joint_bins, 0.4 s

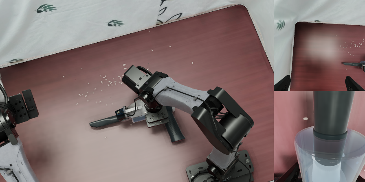R joints 32 99 54 -46 0 -59, 233 -88 16, -1 0 -100, 100 -1 -1, 74. L joints 14 77 97 -83 7 11, 276 278 311, 47 0 -88, 2 -100 1, 95. Camera -81 57 1312, 29 -9 -95, -28 -96 0

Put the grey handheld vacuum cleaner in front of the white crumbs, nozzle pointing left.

129 114 154 85 128 127 255 128 128 128 128 128 128 255
